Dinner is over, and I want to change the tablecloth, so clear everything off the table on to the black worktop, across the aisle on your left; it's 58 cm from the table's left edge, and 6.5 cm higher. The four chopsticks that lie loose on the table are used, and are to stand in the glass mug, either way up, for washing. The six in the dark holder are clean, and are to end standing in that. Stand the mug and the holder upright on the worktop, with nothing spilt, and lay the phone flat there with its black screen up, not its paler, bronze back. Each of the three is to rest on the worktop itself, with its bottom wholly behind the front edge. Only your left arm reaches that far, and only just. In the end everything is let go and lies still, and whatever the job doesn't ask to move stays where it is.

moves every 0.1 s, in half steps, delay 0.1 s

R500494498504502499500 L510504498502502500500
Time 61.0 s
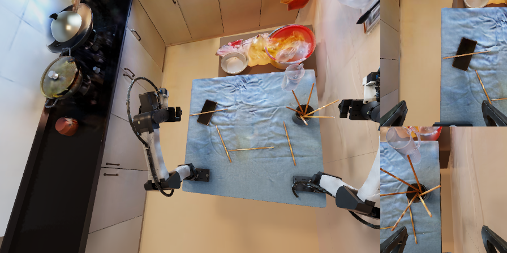C567 R601687315508587549599498489094 L422689329504589545600500492093

R497490496508502499500 L518508499504504497500
R494476491520506497500 L542518497509506494500
R493462483530508497500 L566518495517510493500
R490450479538512496500 L580518494523512490500
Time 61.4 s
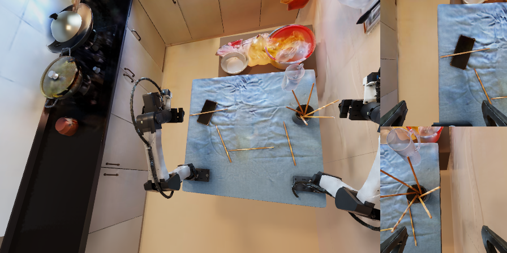C567 R600685314509584554599497487094 L428694327507590544599498487093

R491442481542512495500 L581512500527510489500
R492448489538512496500 L575510510527506489500
R493452493536510496500 L575514513524504488500
R493454495536512496500 L575514513526504487500
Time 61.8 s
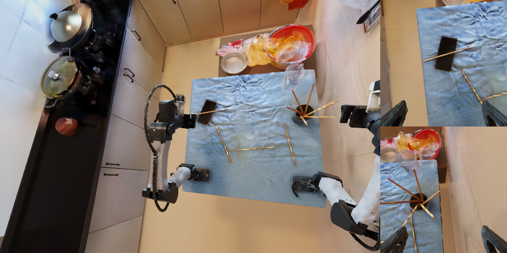C567 R599678310514572568598497482094 L442699325516585550597495477093

R495454495536512496500 L573514514526504487500
R495456495534512496500 L575510513528504487500
R497458496532510497500 L576508515530504485500
R500462498528510499500 L578508515530504485500
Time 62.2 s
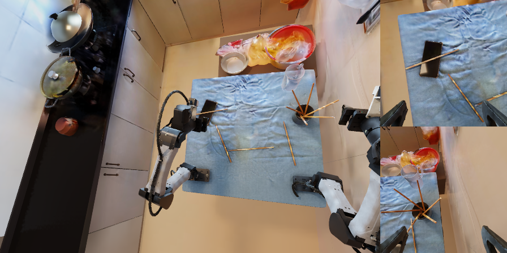C567 R597673308519560578598498478094 L455706323524580554595493468093

R500470500522508500500 L578508515528502485500
R500476502518506499500 L580504517530502483500
R500482502514504500500 L580502519530502483500
R500486502510504500500 L578502519530502483500
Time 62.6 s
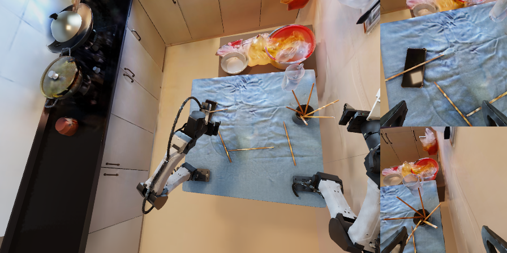C567 R597670308521554581597499476094 L469712321532575558591492461093

R500488502508504501500 L580500519529504481500
R500490502506502501500 L576498519527502481500
R500490502 L578504517525502481500
R500490500 L582504516527504481500
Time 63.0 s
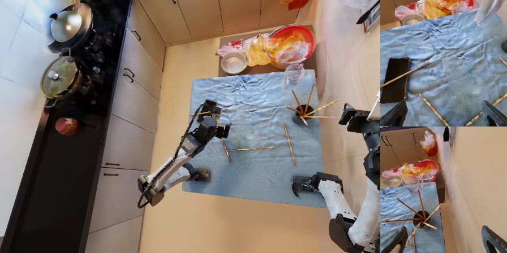C567 R597669308522553582597499475094 L481717321540567562588491454093

R500490500 L572500516525502481500
R498492500 L574500516525504481500
R498492502 L578498517525504480500
R500492500 L567494515523504482500
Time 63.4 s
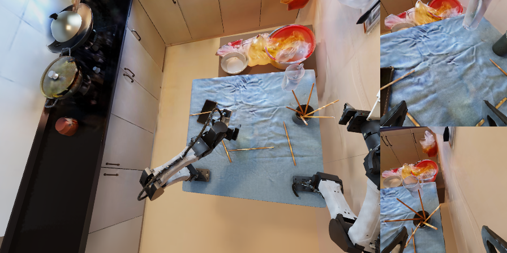C567 R597669308522553582597499475093 L492722320547561565585491447093

R500490500 L571498512523504482500
R500490500 L575494512525506480500
R500492500 L565492511521504482500
R498492500 L569496511521506482500
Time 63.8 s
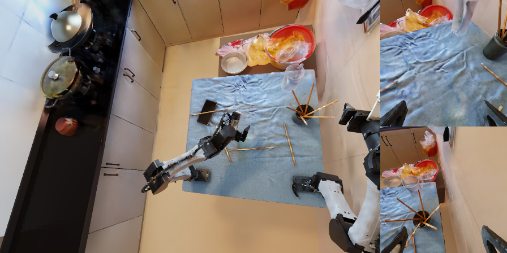C567 R597669308522553582597499475093 L503727319553554565581491442093

R498492500 L575494510525506481500
R500490502 L564494507522506484500
R500490500 L568500505522508484500
R500492500 L572494506523508482500
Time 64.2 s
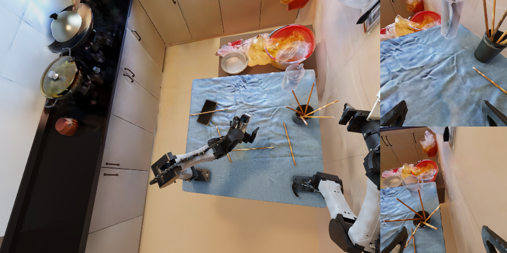C567 R597669308522553582597499475093 L513731319558548565577491437093

R498490500 L562490508521506482500
R500490500 L569496502522508484500
R500492500 L576488505525508480500
R500490502 L568484507523506482500
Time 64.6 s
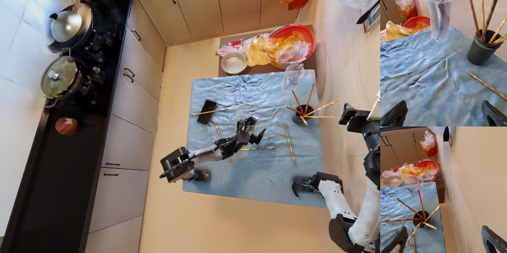C567 R597669308522553582597499475093 L522736318563542565574493433093

R498490502 L576482505523508480500
R498492500 L585474508524510476500
R500490500 L575468510522508476500
R500490500 L576480505523510480500
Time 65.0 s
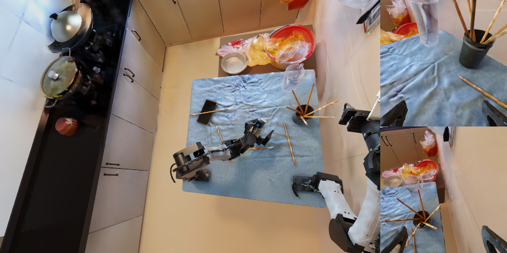C567 R597669308522553582597499475093 L533741318568535564569495428093

R500490500 L581482500523512480500
R498490500 L573478502521510480500
R498492500 L570484496519512481500
R500492500 L564484497517510481500
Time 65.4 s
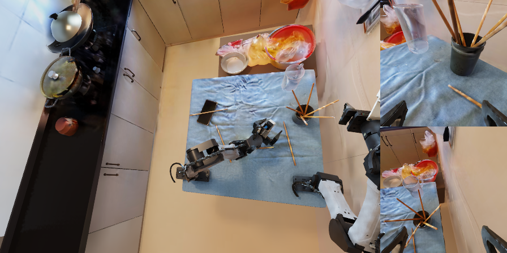C567 R597669308522553582597499475093 L542744318573528563566498425093

R500490500 L566484497517510481500
R500492502 L556484496516510485500
R498492500 L546484496514508487500
R498490500 L540482497512508488500
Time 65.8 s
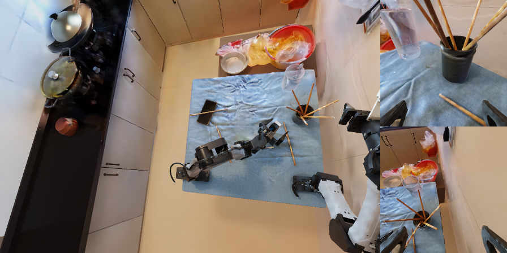C567 R597669308522553582597499475093 L549745317576522561563499422093

R500490500 L536484498512506488500
R500490500 L534488494510506490500
R500492500 L530490495509506490500
R500492500 L528488495509506490500
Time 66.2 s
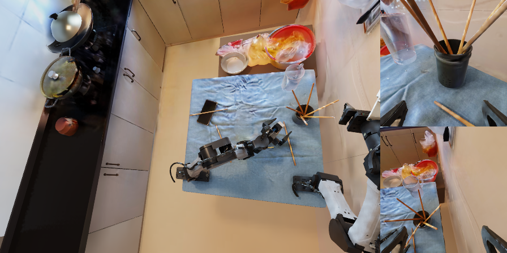C567 R597669308522553582597499475093 L553746317578519560561500421093

R498490502 L528486497509506490500
R498490502 L526488498507506491500
R498490500 L522488496507506491500
R500490500 L518488497505504493500
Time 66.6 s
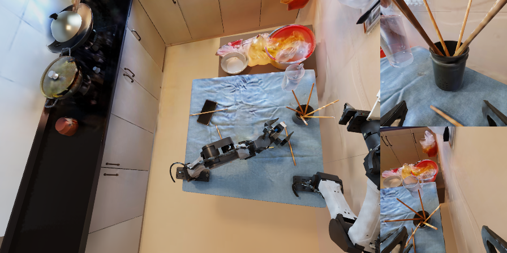C567 R597669308522553582597499475093 L555746317579516559560500420093

R500490500 L513488496505504493500
R500492502 L514486498505502493500
R500492500 L511488496505502493500
R498490500 L512488498505502495500
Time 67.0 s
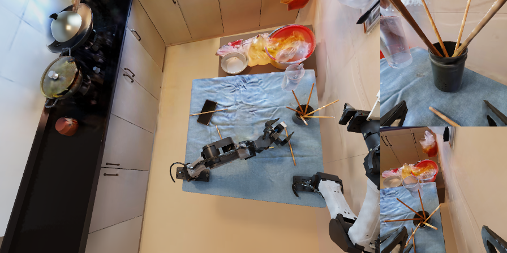C567 R597669308522553582597499475093 L555746317579516559560500420093

R498492502 L512488498503502495500
R498492502 L512490498503502495500
R500490500 L510490498503502495500
R500492500 L510490498503502495500
R500492500 L510490498503502495500
R500492500 L510490498503502495500
R498490500 L510490498503502495500
R498490502 L510490498503502495500
R500490502 L508492499
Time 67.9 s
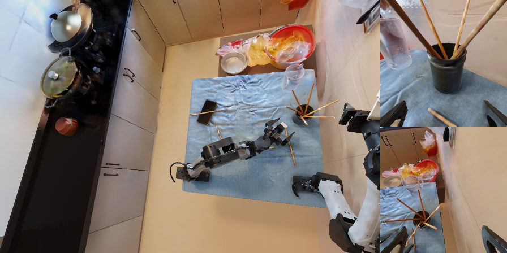C567 R597669308522553582597499475093 L556745317580514559559500420093

R500490500 L504496499
R500490500
R498490500
R498492502
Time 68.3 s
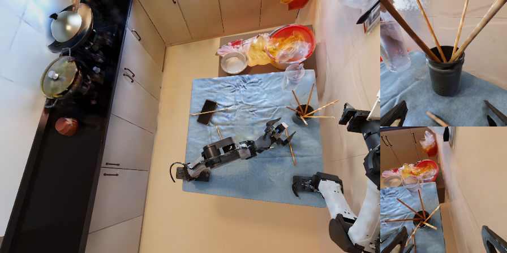C567 R597669308522553582597499475093 L557745317580513558559500419093

R498492500
R500492500
R500490500
R500492500
R500492502
R500492502
R498490500 L507502503
R498492500 L511504506
R500492500 L525510516
R500492500 L534518523
R500490500 L544524529
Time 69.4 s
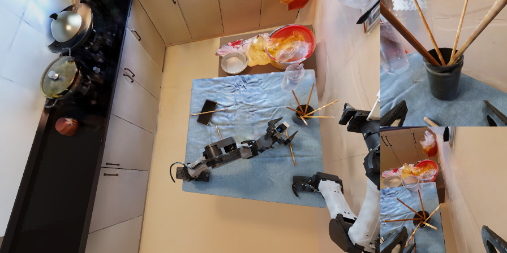C567 R597669308522553582597499475093 L561744318581511558558500419093

R498492502 L546530533
R498490500 L545530539497500507500
R498492500 L542528544497498509500
R500492500 L540524544497498509500
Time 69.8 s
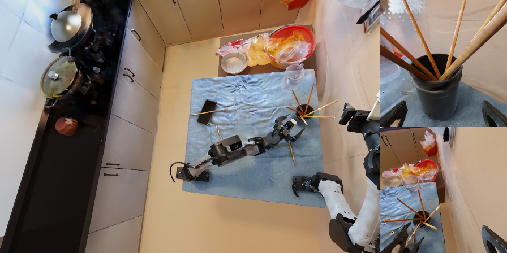C567 R597669308522553582597499475093 L570746323581508558558499418093

R500490500 L540522542496498511500
R500492500 L539524540496500511500
R500490500 L537526540496500511500
R498490500 L530528533496500511500
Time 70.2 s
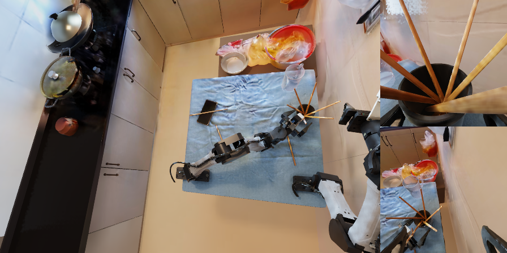C567 R597669308522553582597499475093 L578745328581508558558499419093

R498492502 L523530527496500513500
R500492500 L509530519496500513500
R500490500 L502526514496498511500
R500492500 L498524511495498509500
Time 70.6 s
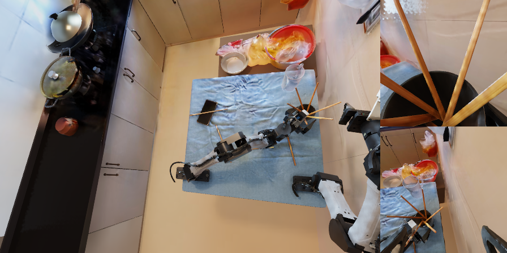C567 R597669308522553582597499475093 L581746331581509558558500418093

R498490500 L496522511495498509500
R498490500 L496520511497498507500
R500492500 L495518509497498507500
R500490500 L496516511497498507460
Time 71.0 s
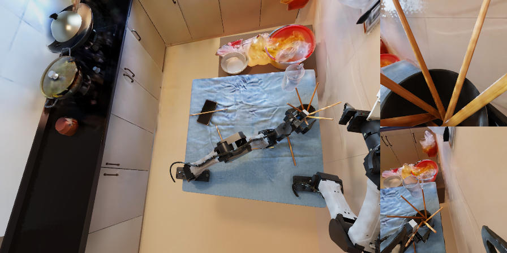C567 R597669308522553582597499475093 L581747331581510558558500418093

R500492500 L496514511497498507460
R498490500 L495514509497498507460
R498490500 L495514509497498507460
R500492500 L495514507497498505460
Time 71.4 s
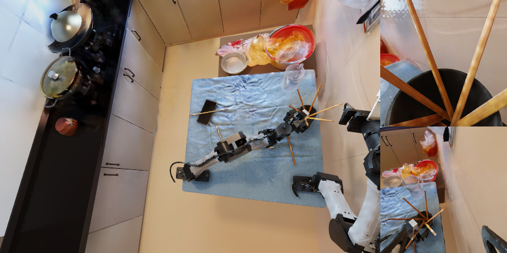C567 R597669308522553582597499475093 L581747331581510558558500418076

R500490500 L495514509497498505490
R500490500 L493506507
R498492500 L491496506
R498492502 L484476503498498502490
R498492502 L476456500500498500490
R500492500 L458436491
R500490500 L447414485501498496490
R500490500 L442406482503498493490
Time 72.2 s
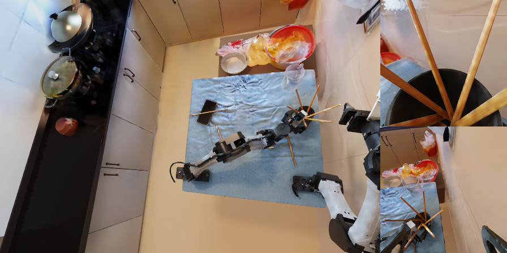C567 R597669308522553582597499475093 L577747329581514557558501418076

R500492500 L446402483504498489490
R498490500 L455402485506498487490
R498490502 L463406488506498485490
R498492500 L470410489505498483490
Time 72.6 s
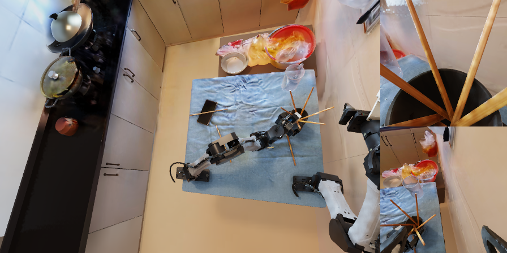C567 R597669308522553582597499475093 L569743326580517557558502418076

R500490500 L474416490505498483490
R500490500 L477418494505498483490
R500490500 L479420495505498483490
R498492500 L479418495505498483490
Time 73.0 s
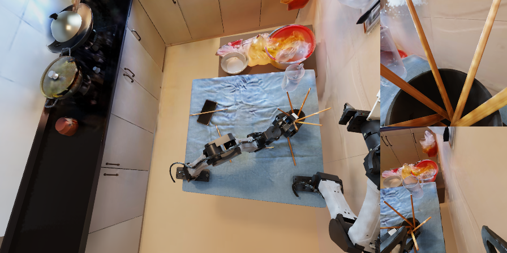C567 R597669308522553582597499475093 L566741325580517557558502418076

R498490500 L481418493507498483490
R500492500 L483418495507498483490
R500492500 L483420497507498483490
R500492500 L486426500505498483490
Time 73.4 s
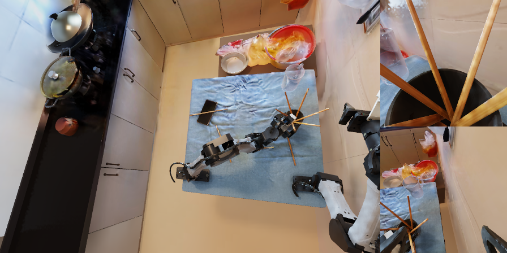C567 R597669308522553582597499475093 L564739324580516557558501418076

R498492500 L488428500506498485490
R498492500 L492430501506498485490
R500492500 L492430499506498485490
R500492500 L492430501506498485490
R500492500 L492430501506498485490
R498492500 L492432501506498485490
R498492500 L494432499506498485490
R500494500 L494432499506498485490
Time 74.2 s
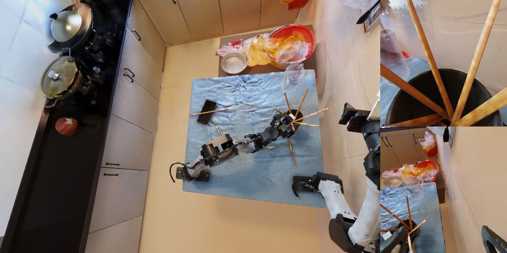C567 R597669308522553582597499475093 L564739324580516557558501418076

R500494500 L492432501506498485490
R500494500 L492432501506498485490
R498494500 L492432501506498485490
R498496500 L492432501506498485490
R500496500 L492432501506498485490
R500496500 L494436501506498485490
R500496500 L498452500504498487490
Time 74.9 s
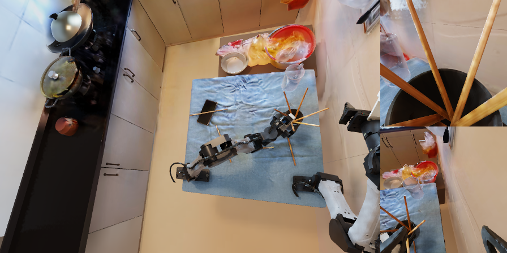C567 R597669308522552582597499475093 L563733324581512558558500418076

R498496500 L498478502501498494490
R498496500 L498502502
R500496498 L496508503
R500496500 L498508502
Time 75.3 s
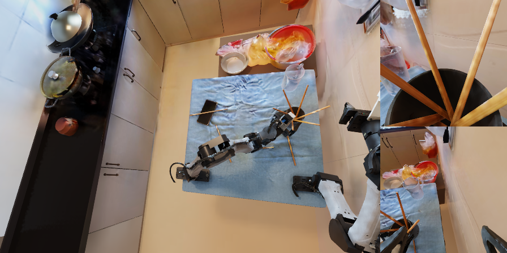C567 R597669308522552582597499475093 L563729324581508558558499418076

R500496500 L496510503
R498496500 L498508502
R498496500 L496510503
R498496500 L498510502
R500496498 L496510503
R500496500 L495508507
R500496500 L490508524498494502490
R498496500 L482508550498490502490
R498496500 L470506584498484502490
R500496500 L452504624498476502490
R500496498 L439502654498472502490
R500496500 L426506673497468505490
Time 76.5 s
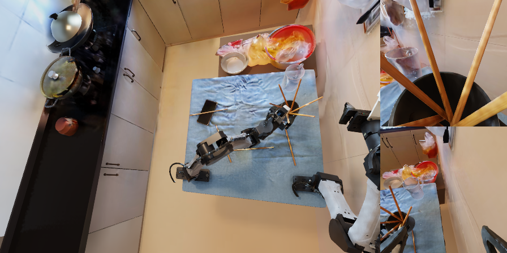C567 R597669308522552582597499475093 L556726340574505567567499426069

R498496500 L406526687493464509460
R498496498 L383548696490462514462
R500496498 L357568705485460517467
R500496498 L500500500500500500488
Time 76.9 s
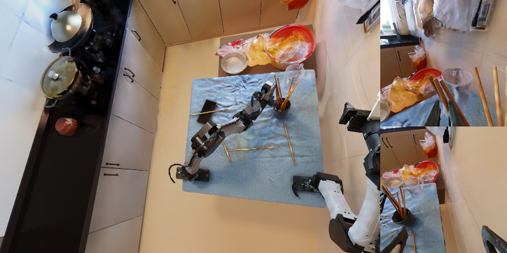C567 R597669308522552582597499475093 L537716371558497582582497442000

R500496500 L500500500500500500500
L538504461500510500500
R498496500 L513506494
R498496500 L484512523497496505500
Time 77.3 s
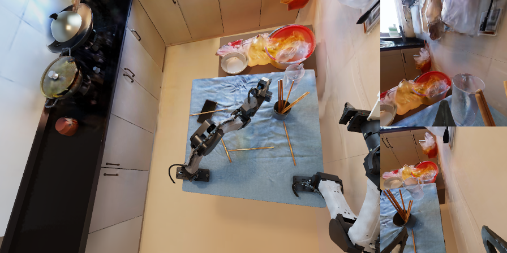C567 R597669308522552582597499475093 L539714369559495580580496440000

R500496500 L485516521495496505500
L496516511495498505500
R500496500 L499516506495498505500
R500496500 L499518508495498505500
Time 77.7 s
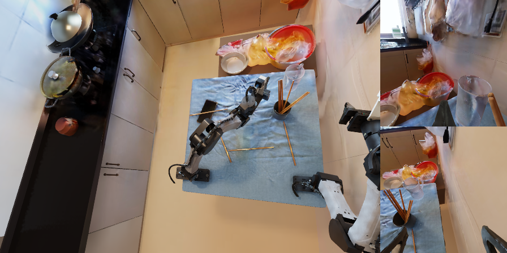C567 R597669308522552583597499475093 L537714371558494581581496442000

R498496500 L496524501495502507500
R498496500 L491528495493504507500
L480544477491508510500
L469558461490512514500
L464566443490516514540
L465566437490520514540
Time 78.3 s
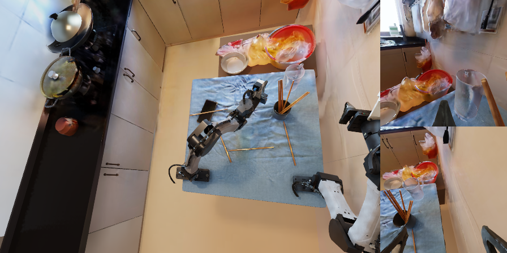C567 R597669308522552583597500474093 L533719364562498579579497438014

L473554440492520512540
L481550436494520511540
L486550429494520511540
L487554421492520514529
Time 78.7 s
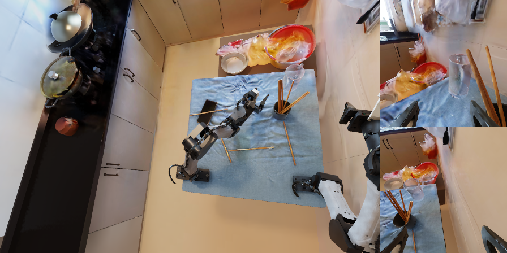C567 R597668308522551583597500474093 L528724355568502573573498432081

L496562417490522514513
L508564413492522514505
L512568415492522514500
L508560440492516514500
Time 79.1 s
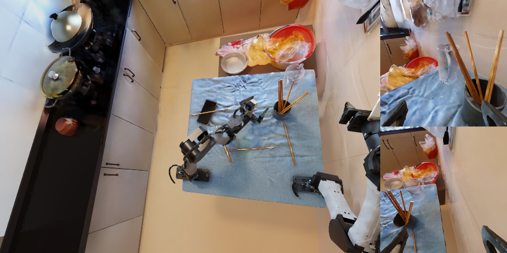C567 R597668308522551583597500475093 L527730341575506566566499425092

L512562451492514514500
L515562459494514511500
L515570457492514512500
L515582457491512516500
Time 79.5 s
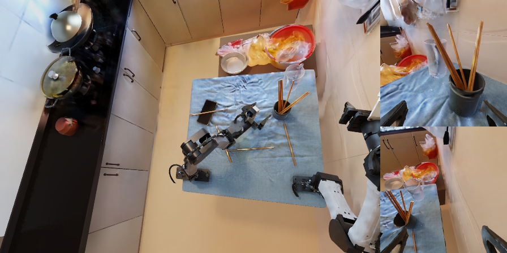C567 R597668308522551583597500475093 L529731335579505561561500421092

L512588465489510518500
L509588472489508518500
L506584479489506518500
L505584481489506516500
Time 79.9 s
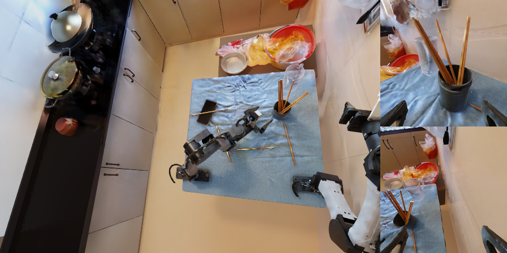C567 R597668308522551583597500474093 L531734331581507558558500419092

L505582481489506518500
L503584481489506518500
L505582481489506518500
L503578483489506516500
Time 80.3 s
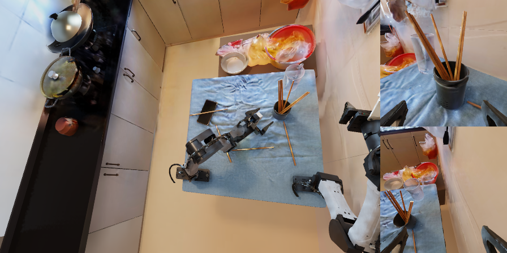C567 R597668308522551583597500474093 L532737329582507557557500418092

L502576486489504516500
L500572488489504516500
L500570490489504516500
L498570490489504516500
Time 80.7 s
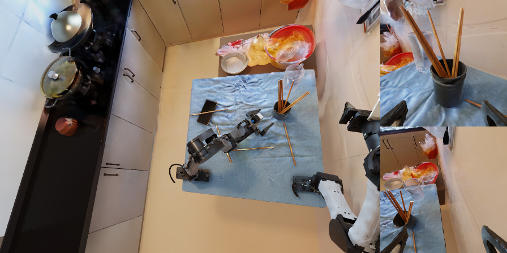C567 R597668308522551583597500474093 L533738329583508556556500417092

L499568492489504516500
L499568492491502516500
L499568492491502516500
L497568492489502516500
L497568492489502516500
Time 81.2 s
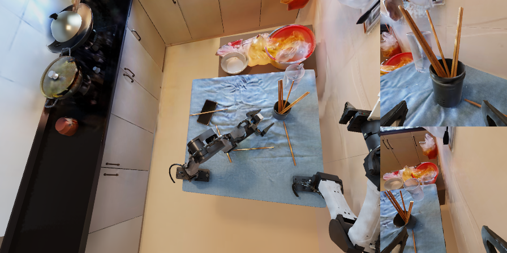C567 R597668308522551583597500474093 L533738328583508556556500417093

L497566492489502516500
L497566492489502516500
L497566492489502516500
L497566492489502516500
L497566492489502516500
L497562492491502516500
L497548494492502514500
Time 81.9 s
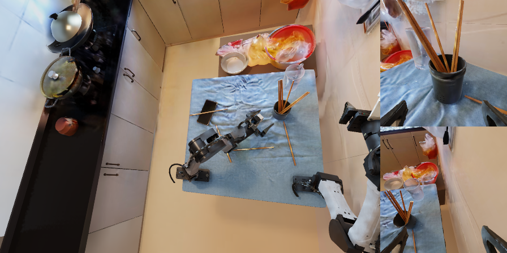C567 R597668308522551583597500474093 L533743328583512555555500417093

L499528494495502509500
L499514496
L500512498
L500512498
